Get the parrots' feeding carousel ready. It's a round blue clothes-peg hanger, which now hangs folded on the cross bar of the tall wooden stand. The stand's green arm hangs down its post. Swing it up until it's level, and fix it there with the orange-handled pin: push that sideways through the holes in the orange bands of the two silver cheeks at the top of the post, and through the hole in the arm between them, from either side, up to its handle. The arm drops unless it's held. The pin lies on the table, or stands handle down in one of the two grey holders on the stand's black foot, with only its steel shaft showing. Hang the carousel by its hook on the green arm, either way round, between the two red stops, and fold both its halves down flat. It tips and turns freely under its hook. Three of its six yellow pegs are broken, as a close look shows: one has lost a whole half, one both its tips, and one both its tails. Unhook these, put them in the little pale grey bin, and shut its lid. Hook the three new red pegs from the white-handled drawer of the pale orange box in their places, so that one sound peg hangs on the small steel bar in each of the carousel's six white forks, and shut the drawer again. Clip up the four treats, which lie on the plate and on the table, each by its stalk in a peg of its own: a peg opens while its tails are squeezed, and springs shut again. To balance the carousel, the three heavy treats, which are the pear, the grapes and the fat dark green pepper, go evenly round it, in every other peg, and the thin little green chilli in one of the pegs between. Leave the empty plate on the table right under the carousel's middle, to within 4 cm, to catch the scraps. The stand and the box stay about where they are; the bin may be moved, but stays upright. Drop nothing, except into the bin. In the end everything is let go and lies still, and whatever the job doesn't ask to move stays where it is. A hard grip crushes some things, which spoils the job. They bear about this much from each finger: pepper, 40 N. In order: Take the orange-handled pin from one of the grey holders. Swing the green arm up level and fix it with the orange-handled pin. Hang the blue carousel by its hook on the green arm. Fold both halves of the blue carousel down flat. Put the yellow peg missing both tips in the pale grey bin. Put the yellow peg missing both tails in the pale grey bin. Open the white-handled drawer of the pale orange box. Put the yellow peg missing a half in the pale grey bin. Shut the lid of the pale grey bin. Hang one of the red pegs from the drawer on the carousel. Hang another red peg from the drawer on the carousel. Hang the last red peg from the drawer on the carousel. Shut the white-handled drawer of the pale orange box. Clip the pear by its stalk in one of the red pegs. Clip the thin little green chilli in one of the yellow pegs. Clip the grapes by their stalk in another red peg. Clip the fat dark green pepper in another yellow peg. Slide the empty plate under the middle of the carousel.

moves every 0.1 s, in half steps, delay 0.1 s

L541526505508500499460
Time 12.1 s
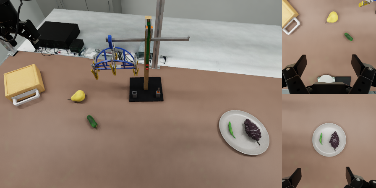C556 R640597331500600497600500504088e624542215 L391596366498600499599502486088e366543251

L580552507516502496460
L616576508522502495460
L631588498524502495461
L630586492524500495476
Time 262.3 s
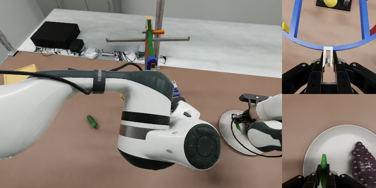C556 R627691336505597525598500483014e624550235 L516642306491589544598500521018e405560262

hold
hold
hold
hold
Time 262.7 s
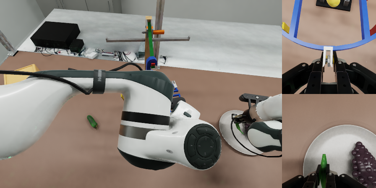C556 R627691336505597525598500483014e624550235 L516642306491589544598500521018e405560262

hold
hold
hold
hold
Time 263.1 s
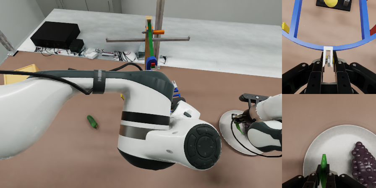C556 R627691336505597525598500483014e624550235 L516642306491589544598500521018e405560262

hold
hold
hold
hold
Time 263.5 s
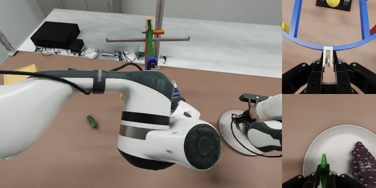C556 R627691336505597525598500483014e624550235 L516642306491589544598500521018e405560262

hold
hold
hold
hold
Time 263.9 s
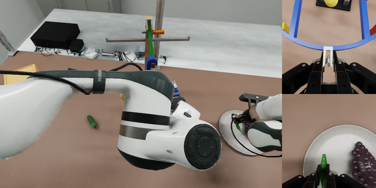C556 R627691336505597525598500483014e624550235 L516642306491589544598500521018e405560262

hold
hold
hold
hold
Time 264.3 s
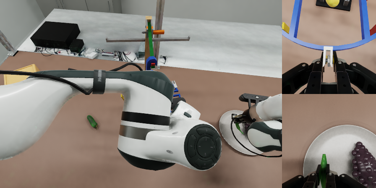C556 R627691336505597525598500483014e624550235 L516642306491589544598500521018e405560262

hold
hold
hold
hold
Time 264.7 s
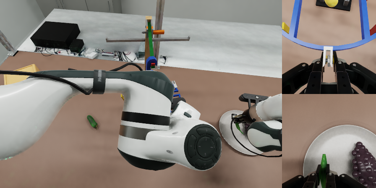C556 R627691336505597525598500483014e624550235 L516642306491589544598500521018e405560262

hold
hold
hold
hold
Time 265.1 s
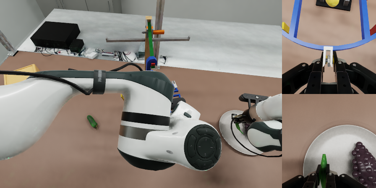C556 R627691336505597525598500483014e624550235 L516642306491589544598500521018e405560262

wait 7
R471486478491512507490
R444472457482524515490
R417456439475534522490
R404440430473538524490
R403432424473540524490
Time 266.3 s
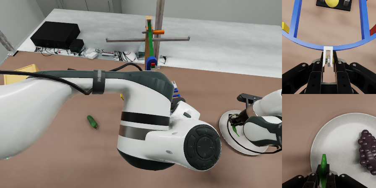C556 R620691331499599515596505472014e623549233 L516642306491589544598500521018e405560262

R409434424473542522490
R413442425473542522490
R416448429471542524490
R416454435471542524490
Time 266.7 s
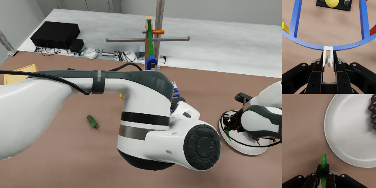C556 R605683321488599501588511453014e620546226 L516642306491589544598500521018e405560262

R419458438469540524490
R420462444469540524490
R418464447469540526490
R419466451469540526490
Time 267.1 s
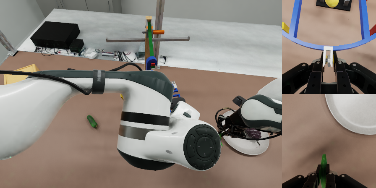C556 R591678313472595489575515436014e619545223 L516642306491589544598500521018e405560262

R421468452469538526490
R421472454469538526490
R422474458469536526490
R422480460469536526490
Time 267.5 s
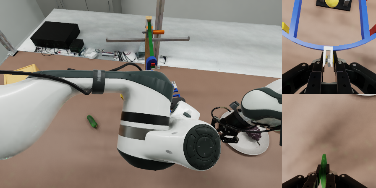C556 R578674306454587481560515422014e619545223 L516642306491589544598500521018e405560262

R422486462470536528490
R422494464468536529490
R424502464468536529490
R425508468466534529490
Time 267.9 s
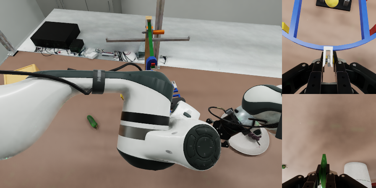C556 R564671302436574479544513411014e619545224 L516642306491589544598500521018e405560262

R425512470466534531490
R424514472466532531490
R424516476468532533490
R424518478470530532490
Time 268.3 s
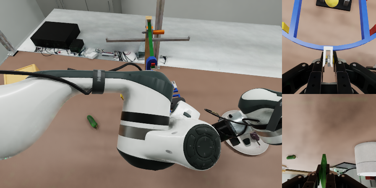C556 R552671299420557481526505404014e618547228 L516642306491589544598500521018e405560262

R427522480472530534490
R427524482475528536490
R427528484475528538490
R424530490475528538490
